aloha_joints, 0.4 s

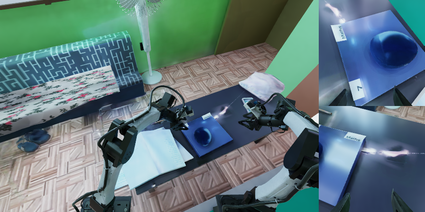R joints -29 105 75 -44 -44 -65, 395 -392 113, 52 52 -68, 69 -73 -2, 54. L joints -33 130 102 -32 42 43, 390 -79 87, -4 -77 -64, -100 0 5, 59. Camera -40 50 802, 62 2 -79, -1 -100 -3
[-0.575, 2.263, 1.788, -0.551, 0.735, 0.755, 0.65, -0.507, 1.834, 1.309, -0.760, -0.776, -1.128, 0.59]

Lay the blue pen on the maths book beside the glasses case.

[-0.521, 2.202, 1.735, -0.545, 0.678, 0.736, 0.59, -0.545, 1.932, 1.409, -0.698, -0.680, -0.973, 0.51]
